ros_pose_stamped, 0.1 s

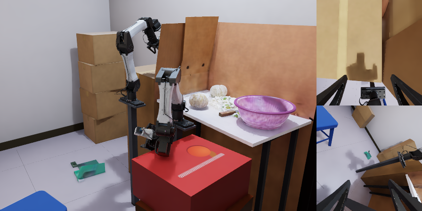R -226 -224 -29, -15 91 -40, 55 41 73, 85. L 270 273 314, 47 -2 -88, 1 -100 2, 95. Camera -991 -1301 598, 59 74 -32, 78 -62 0
right_pose: {position: {x: -0.2259, y: -0.2240, z: -0.0290}, orientation: {x: -0.207, y: -0.810, z: -0.504, w: 0.218}}
right_gripper: {position: 0.0850}
left_pose: {position: {x: 0.2702, y: 0.2729, z: 0.3144}, orientation: {x: 0.970, y: 0.005, z: 0.243, w: 0.010}}
left_gripper: {position: 0.0946}

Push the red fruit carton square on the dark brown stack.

right_pose: {position: {x: -0.2422, y: -0.2087, z: -0.0291}, orientation: {x: -0.206, y: -0.819, z: -0.445, w: 0.298}}
right_gripper: {position: 0.0745}
